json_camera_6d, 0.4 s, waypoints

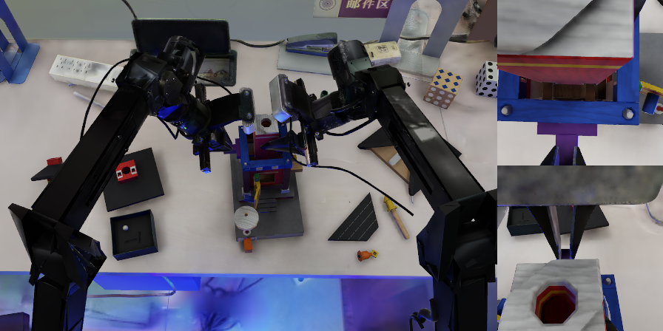R 31 -53 808, -86 30 41, -8 -88 48, 40. L -39 -37 825, 50 37 79, 9 88 -47, 13. Camera 862, -1 -48 -88
{"right": {"position": [0.031, -0.053, 0.808], "rotation": [-0.499, -0.378, -0.780, -0.081, -0.876, 0.476], "gripper": 0.040}, "left": {"position": [-0.039, -0.037, 0.825], "rotation": [0.863, -0.301, -0.406, 0.089, 0.881, -0.465], "gripper": 0.013}}

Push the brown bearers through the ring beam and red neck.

{"right": {"position": [0.032, -0.054, 0.808], "rotation": [-0.500, -0.376, -0.780, -0.080, -0.877, 0.474], "gripper": 0.052}, "left": {"position": [-0.036, -0.037, 0.825], "rotation": [0.861, -0.294, -0.414, 0.078, 0.883, -0.464], "gripper": 0.028}}
